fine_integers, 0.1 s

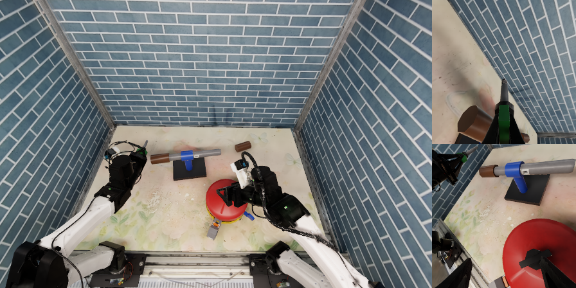R 207 -111 244, 47 68 -57, 53 -73 -43, 76. L 379 247 226, 96 -1 -28, 25 -48 84, 9. Camera -108 -59 899, 63 -1 -78, 0 -100 2
20699,-11069,24424,-22799,-4732,-8809,7579,37874,24680,22576,18226,10809,13561,869

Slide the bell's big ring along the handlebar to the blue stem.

20570,-12387,23609,-21514,-5920,-12031,7826,37852,24387,22953,18301,10527,13695,0
